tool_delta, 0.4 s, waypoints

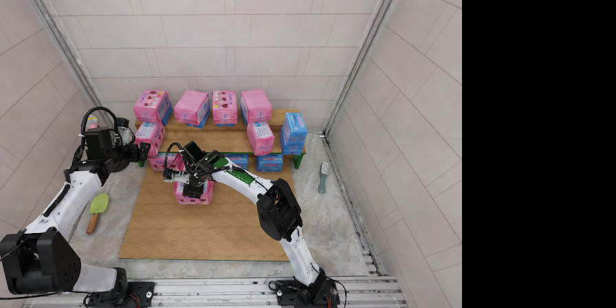R -175 735 437, -51 85 10, -2 11 -99, 67. L -360 608 550, 14 51 85, -99 -1 16, 92. Camera 860, -1 77 64, 100 1 0

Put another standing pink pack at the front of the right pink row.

R517507524495503502458 L500500500500500500501
